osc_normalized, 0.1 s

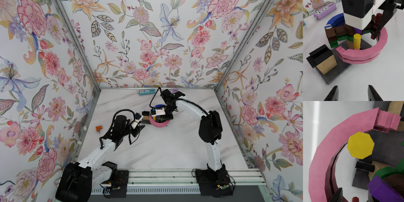R 347 -18 107, -5 31 -95, 99 12 -1, 32. L 282 129 143, 56 -68 -47, -77 -64 1, 36. Camera -128 70 892, 63 -1 -77, -1 -100 0

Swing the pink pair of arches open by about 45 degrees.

[-0.003, -0.001, 0.002, -0.002, 0.006, 0.001, 0.21, 0.000, 0.000, 0.000, 0.000, 0.000, 0.000, 0.23]
